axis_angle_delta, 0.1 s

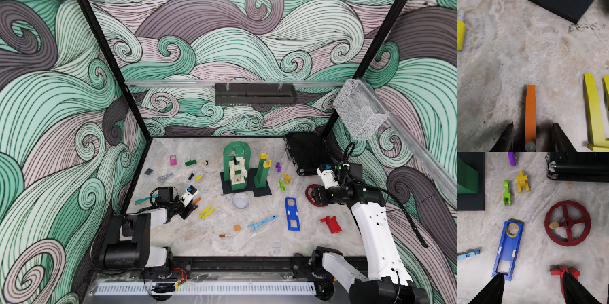R 236 -321 190, 47 6 -88, 13 -99 0, 60. L 273 229 14, 50 -50 -71, -71 -70 0, 38. Camera -126 57 887, 64 0 -76, 0 -100 0

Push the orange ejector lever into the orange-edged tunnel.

right position: 0.0 0.0 0.0; rotation: -0.64 0.69 -0.34 0.1; gripper: 6.0
left position: 0.2 0.0 -0.1; rotation: 0.20 -0.14 0.97 0.3
